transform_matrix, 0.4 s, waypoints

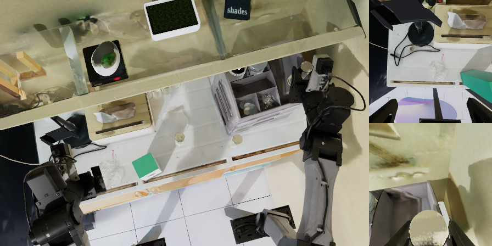R 404 -381 278, 92 -18 -35, -20 -98 -1, 46. L 271 268 260, 45 2 -89, 3 -100 0, 92. Camera 161 15 1096, 21 -5 -98, -24 -97 0
right matrix: 0.346 -0.197 0.917 0.404 -0.075 -0.980 -0.182 -0.381 0.935 -0.006 -0.354 0.278; gripper: 0.046
left matrix: 0.894 0.030 0.447 0.271 0.026 -1.000 0.017 0.268 0.447 -0.003 -0.894 0.260; gripper: 0.092

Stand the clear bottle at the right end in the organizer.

right matrix: 0.355 -0.169 0.920 0.377 -0.069 -0.986 -0.155 -0.370 0.932 -0.008 -0.361 0.282; gripper: 0.048
left matrix: 0.894 0.030 0.447 0.271 0.025 -1.000 0.016 0.268 0.447 -0.003 -0.894 0.260
